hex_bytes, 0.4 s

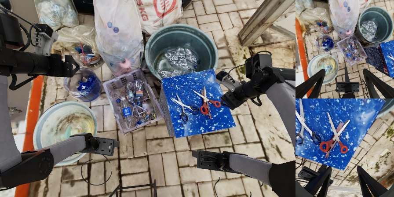R 327 600 181, -3 100 7, 80 -2 59, 64. L -325 416 258, 7 89 46, 99 -3 -10, 92. Camera 713, -5 95 30, 100 6 0

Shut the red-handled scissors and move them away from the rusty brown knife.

84A7CE99E89B78A63C558800800800800800800000
